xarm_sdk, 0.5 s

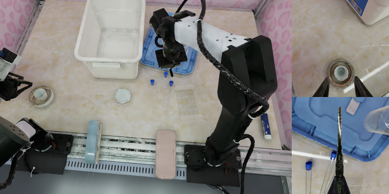R 320 -135 84, 14 -7 -99, 26 -96 11, 8. L 179 371 135, 56 -30 -77, -47 -88 1, 41. Camera -99 -71 704, 41 3 -91, 8 -100 0
right.set_servo_cartesian([320.0, -135.0, 83.9, 173.8, -6.5, 16.1])
right.set_gripper_position(67)
left.set_servo_cartesian([179.0, 370.8, 135.3, 179.4, -39.3, -27.7])
left.set_gripper_position(370)

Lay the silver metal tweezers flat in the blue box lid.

right.set_servo_cartesian([431.1, -109.3, 66.9, 179.7, 0.9, -10.0])
right.set_gripper_position(0)
left.set_gripper_position(362)
